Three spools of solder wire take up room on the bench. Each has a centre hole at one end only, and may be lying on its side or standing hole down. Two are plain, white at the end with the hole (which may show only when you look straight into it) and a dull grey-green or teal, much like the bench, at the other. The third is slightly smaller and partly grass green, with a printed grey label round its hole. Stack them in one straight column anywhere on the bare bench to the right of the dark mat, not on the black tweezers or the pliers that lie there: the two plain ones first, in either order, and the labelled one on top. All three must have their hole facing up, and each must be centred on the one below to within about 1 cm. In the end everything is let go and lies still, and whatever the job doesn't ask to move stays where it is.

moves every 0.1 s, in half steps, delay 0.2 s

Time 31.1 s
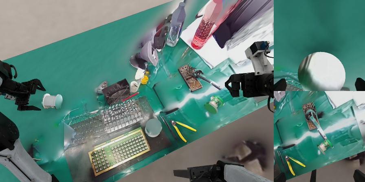C565 R584628316497588547600500508095 L392691326531595502503496600094

L502512509500502500500
L504518509
L504516509500502498500
L504512511502502500500
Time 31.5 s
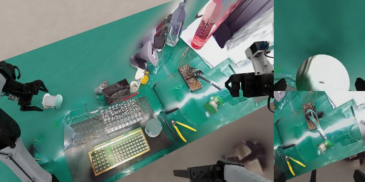C565 R584628316497588547600500508095 L393693326532595500504499600094

L502512511502502500500
L504512511502502500500
L502508511
L498502512
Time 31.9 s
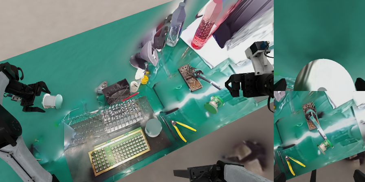C565 R584628316497588547600500508095 L394696326533594497505501600094

L496498511
L496498511
L496498511
L496498511
L496498511
L496498511
L496496509
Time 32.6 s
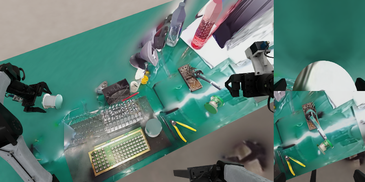C565 R584628316497588547600500508095 L395697326534594496506502600094

L498496508
L499496506
L499496506
L499496506
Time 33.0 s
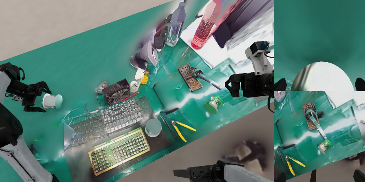C565 R584628316497588547600500508095 L394697326533594497506501600094

L499496506
L499496506
L499496506
L499496506
L499496504
L499496504
L499496504
L499496504
L500496502
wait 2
L500498500500500500460
L500498500500500500460
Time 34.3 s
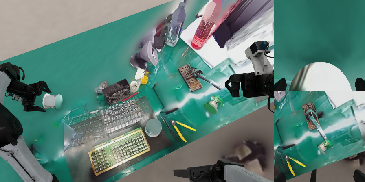C565 R584628316497588547600500508095 L394697327533594498506500600094

L500498500500500500460
L500498502500500498460
L500498500500500498460
L500498502500500500460
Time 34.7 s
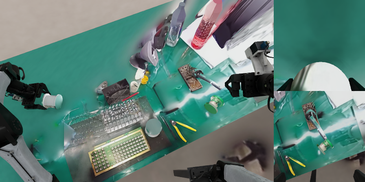C565 R584628316497588547600500508095 L394697327533594498506500600074

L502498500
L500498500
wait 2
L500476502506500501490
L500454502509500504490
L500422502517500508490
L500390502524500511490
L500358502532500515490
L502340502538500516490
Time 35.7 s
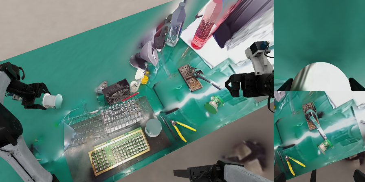C565 R584628316497588547600500508095 L394696327532595499506499600074

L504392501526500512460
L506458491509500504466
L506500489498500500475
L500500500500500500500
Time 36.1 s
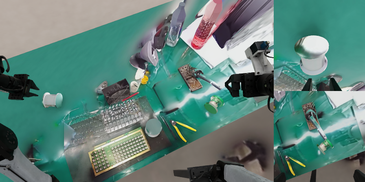C565 R584628316497588547600500508095 L393674329524596517507481598014

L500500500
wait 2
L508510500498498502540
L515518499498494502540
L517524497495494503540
